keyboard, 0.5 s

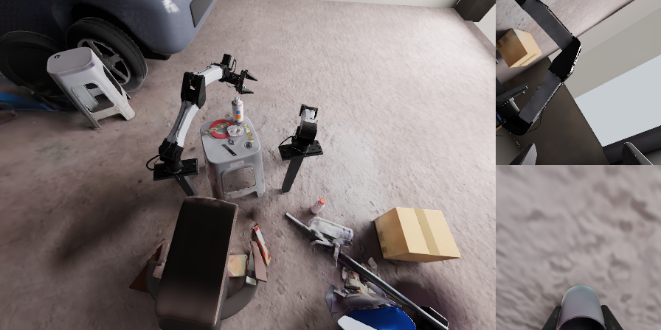R 366 1282 856, 14 99 10, 52 1 -85, 32. L 28 707 949, 95 26 -19, 30 -50 81, 72. Camera 820, -1 86 52, 100 1 0

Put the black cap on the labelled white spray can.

R> r37 s1 x32 L> x1
